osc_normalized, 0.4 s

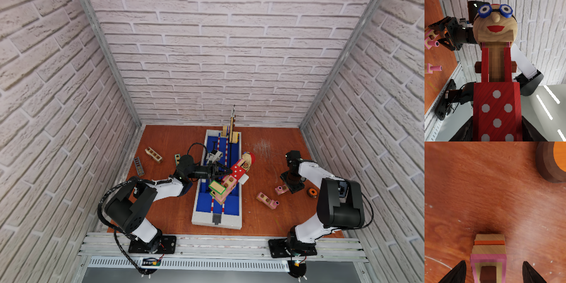R 276 -362 37, 7 -22 -97, -92 -38 2, 56. L 229 -22 245, -9 -99 6, -3 6 100, 46. Camera -118 50 890, 63 1 -78, 2 -100 1

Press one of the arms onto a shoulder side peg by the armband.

[0.000, -0.008, -0.054, 0.000, 0.000, 0.000, -0.21, 0.000, 0.000, 0.000, 0.000, 0.000, 0.000, 1.00]
